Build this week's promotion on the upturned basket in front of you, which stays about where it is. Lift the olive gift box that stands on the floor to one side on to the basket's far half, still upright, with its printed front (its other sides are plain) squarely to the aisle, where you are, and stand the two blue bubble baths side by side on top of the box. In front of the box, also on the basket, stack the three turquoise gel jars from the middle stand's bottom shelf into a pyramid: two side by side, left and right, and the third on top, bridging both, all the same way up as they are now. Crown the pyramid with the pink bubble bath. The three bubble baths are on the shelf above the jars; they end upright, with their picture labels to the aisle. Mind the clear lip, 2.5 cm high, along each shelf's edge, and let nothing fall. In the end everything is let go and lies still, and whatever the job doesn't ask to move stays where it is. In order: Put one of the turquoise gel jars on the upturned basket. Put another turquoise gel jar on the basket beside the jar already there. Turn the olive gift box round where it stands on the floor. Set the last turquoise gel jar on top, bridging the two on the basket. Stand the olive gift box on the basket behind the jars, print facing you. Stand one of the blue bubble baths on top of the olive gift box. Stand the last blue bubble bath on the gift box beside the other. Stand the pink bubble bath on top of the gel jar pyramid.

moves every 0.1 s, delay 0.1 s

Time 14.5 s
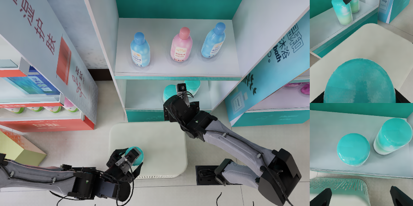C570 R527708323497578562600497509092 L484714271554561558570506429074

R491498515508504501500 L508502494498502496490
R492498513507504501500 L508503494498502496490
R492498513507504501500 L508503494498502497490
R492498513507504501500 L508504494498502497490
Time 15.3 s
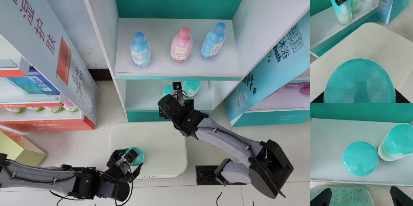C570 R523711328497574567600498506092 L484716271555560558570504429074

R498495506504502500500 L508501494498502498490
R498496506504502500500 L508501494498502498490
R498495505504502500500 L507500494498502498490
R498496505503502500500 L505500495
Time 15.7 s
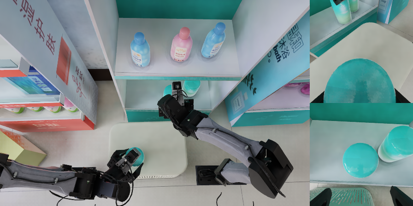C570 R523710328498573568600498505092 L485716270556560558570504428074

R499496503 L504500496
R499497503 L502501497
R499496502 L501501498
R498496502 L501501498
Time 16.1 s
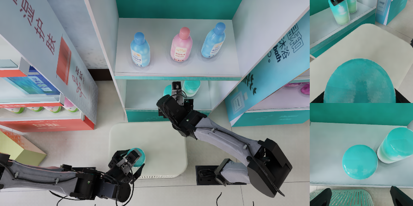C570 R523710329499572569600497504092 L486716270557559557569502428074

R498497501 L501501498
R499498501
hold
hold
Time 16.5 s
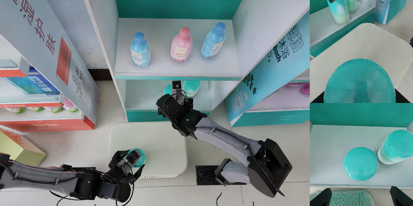C570 R522709329499571570600498503092 L486716270557560556569502428074

hold
hold
R500512510 L500503500
R499523520 L500506500
R499522519 L500506500
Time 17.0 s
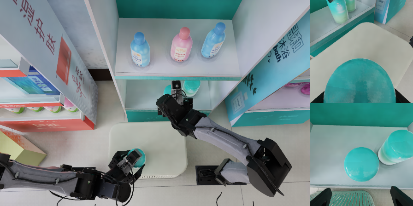C570 R522711330499571570600498503092 L486716269557560556569502427074

R500524523 L499509501
R498524525501497501500 L498511501
R498525524500497501500 L495514501500500502490
R499524520499496501500 L493514500500500504490
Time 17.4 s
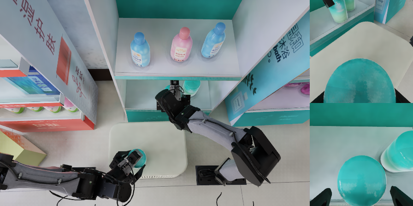C570 R522718338502571570600497500092 L486718269558560556569501427074

R497512512500495501500 L493511500500500503519
R497505507501496502500 L493511500500500504519
R497502502500496501500 L492511500500500504514
R499504500499496500500 L490513501501500506500
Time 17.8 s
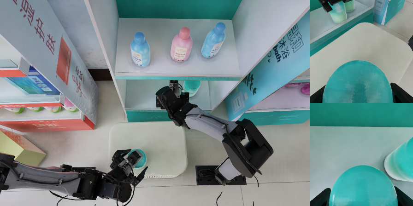C570 R522722342500571570600498501092 L488718269559559555569499427091

R500505499498497499500 L489514502501500507500
R501506499498497499500 L489514502501500507500
R501505499 L489513502501500507500
R502505498 L490511502501500506500
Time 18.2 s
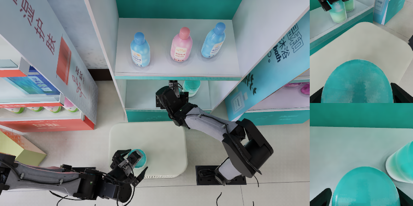C570 R521722342499571570600498503092 L487719269559559555569500427091

R502505498 L492508501501501505500
R502504498 L494506501501501504500
R502504498 L491490495
R502504498 L489474490500500500500
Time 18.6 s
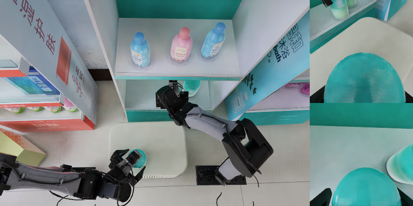C570 R521722342498571570600498504092 L485721269556561556569504427091

R502503498 L491471491
R502503498500500500466 L492460492500497495500
R501501499500500500466 L487459494501495496500
R500500499500500501482 L481456495501490498500
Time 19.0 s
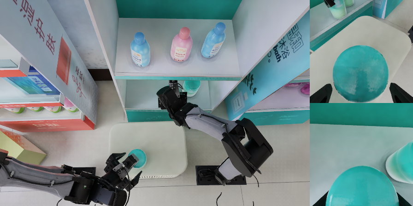C570 R521723342499572570600498504075 L481716264556563553566504425091

R500500499500500501485 L476454500500484498500
R500500499500500501485 L473461511499477499500
R500500499500500501485 L470470518499473502500
R500492499 L469480524499471504500
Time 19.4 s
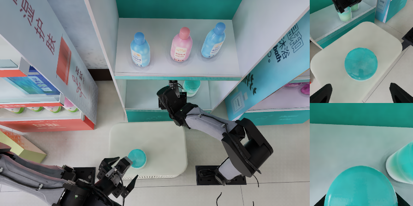C570 R521723342498572570600498505074 L477704261551564557575499433091

R500484499 L470483524498471504500
R500470499 L471484525497471503500
R500455499 L472484525496471503500
R500456501 L472487523495471503500
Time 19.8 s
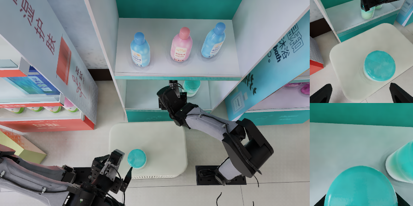C570 R522723341499573568600497505074 L471700265533568565589500455091

R498458505504501502490 L471489521494472504500
R496462509507502504490 L470492520493472504500
R496464511508502504490 L470492519492472504500
R494462513509502505490 L470494518491473503500
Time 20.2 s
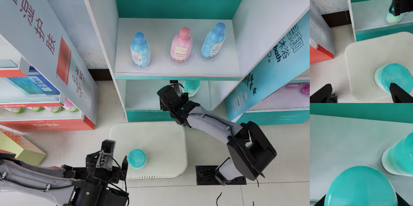C570 R523722338501577564600494507074 L465698271514572568598499481091

R493461514509502505490 L470495517491473503500
R493464514509502505490 L470496517491474503500
R496473511508502504490 L470497516490474502500
R500488505504502501490 L471499515490475502500
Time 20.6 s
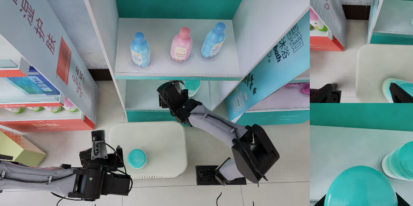C570 R521714341497574568600498506074 L458697277496577563600498509091

R502499502 L472500514490476501500
R501503501 L475499511492480501500
R501503501 L479498508493484500500
R500503501 L477499508492483499500
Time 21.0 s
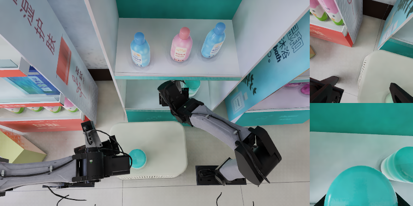C570 R521711342498572569600498505074 L451699282482582555595499532091

R500503501 L473500511491480498500
R499503500 L465502512490478497500
R499503500 L461504511490478496500
R499503501 L457507507490481495500
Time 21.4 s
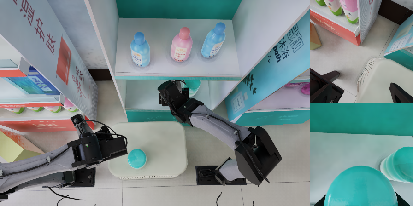C570 R522711342498572570600498504074 L444700286473586544584499554091

R500503501 L456511504490483495500
R500503501 L466509501491489495500
R499503500 L467509500492492494500
R499503500 L466510500493494494500
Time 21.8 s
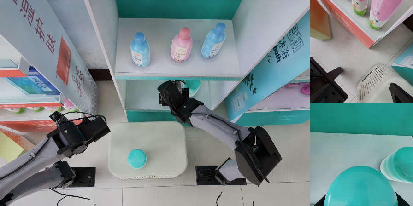C570 R522711342498572570600498504074 L430703289468590531569500572091

L468509499494495494500
L475507498495499495500
L481506499495502495500
L476507499495501495500
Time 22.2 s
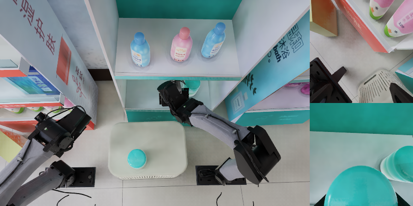C570 R522712342499572569600498504074 L419705289469592523560500580091

L471508499496500494500
L466508499496501493500
L465509500497504493500
L478506502498507494500
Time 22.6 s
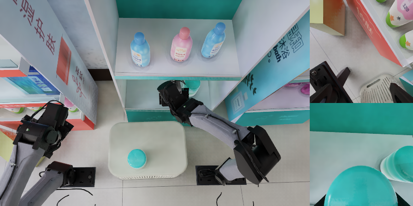C570 R522712342499572569600498504074 L407708287471594515551502586091

L479506505499510494500
L475506507500510493500
L475506506500507494500
L473507507500509494500
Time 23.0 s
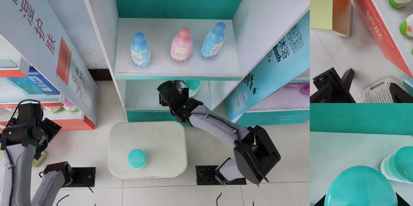C570 R522712342499572569600498504074 L397710285475596511548503588091

L471508509500510494500
L465508509500507493500
L462506511502508494500
L460503514503510495500
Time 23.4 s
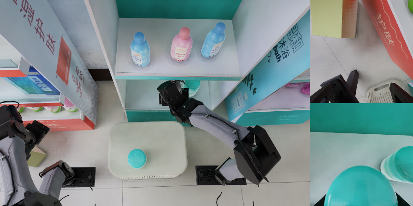C570 R522712342499572569600498504074 L387714282482598503547506588091

L455498516506509496500
L465494517507509499500
L464496516506509499500
L462497514505508498500
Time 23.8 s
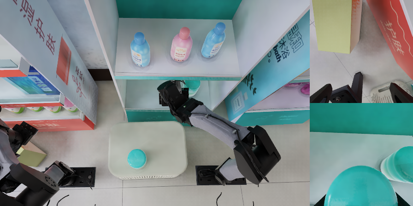C570 R522712342499572569600498504074 L376717282489599501549505587091

L453499512504506497500
L463497511505506498500
L463497511505506499500
L461497510505506498500
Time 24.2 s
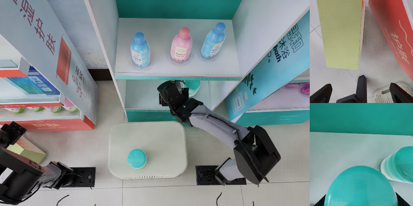C570 R522712342499572569600498504074 L365719283493600499551504586091

L455500509503505497500
L464500507503505497500
L470499507504505498500
L474497506504505499500
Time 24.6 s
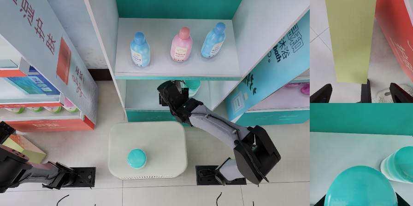C570 R522712342499572569600498504074 L354721283497600498553504585091

L475497505504504498500
L478498504503503498500
L483498504503503497500
L487497503503503497500
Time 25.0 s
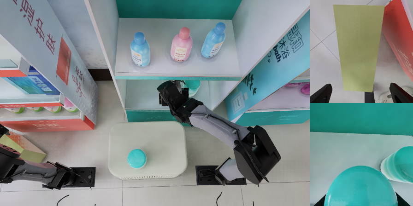C570 R522712342499572569600498504074 L347722283497600498554504584091

L489497502503502497500
L490497501503502496500
L490498501503502496500
L491498501502502496500
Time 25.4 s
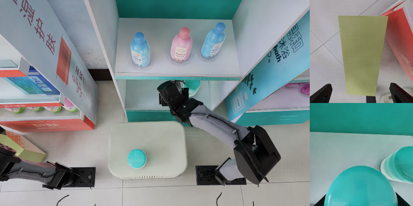C570 R522712342499572569600498504074 L343722284497600497555504583091

L495497501503502496500
L497496501503502497500
L499496500503501497500
L499496500503501497500
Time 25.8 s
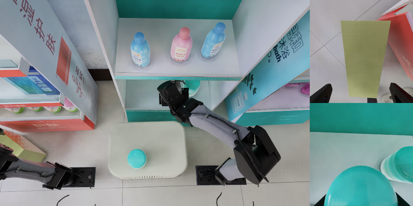C570 R522712342499572569600498504074 L342722284498600497556504583091

L499496500503501497500
L499496501503501497500
L499497501503501498500
L501499501502501498500
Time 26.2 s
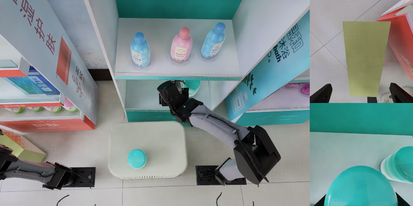C570 R522712342499572569600498504074 L341721283499600498556502583091

L502500501
hold
hold
hold
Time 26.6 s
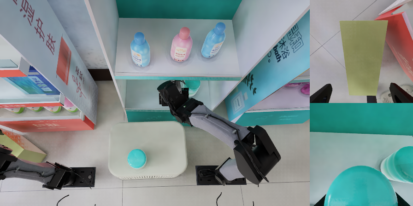C570 R522712342499572569600498504074 L342721284501600500557500582091

hold
L502512499
L505525499500501500500
L505537499
L504545500
L499543502
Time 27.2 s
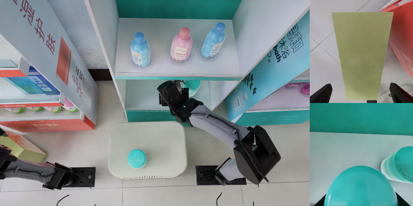C570 R522712342499572569600498504074 L344727283503600499557499582091

L496539504502501504500
L495530505502501505500
L495524505502501505500
L496516504502501504500
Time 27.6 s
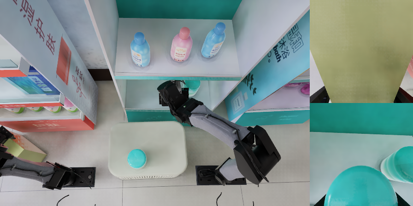C570 R522712342499572569600498504074 L344738282504600499557499582091

L497511504501501503500
L499508503
L501507502
L501506502
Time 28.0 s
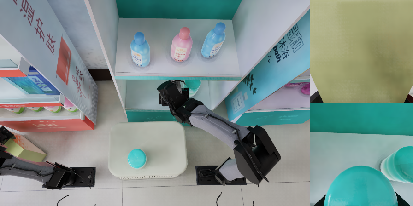C570 R522712342499572569600498504074 L343740283502600500557499582091

L502506502
L502505501
L502504500
L500502500500500501460
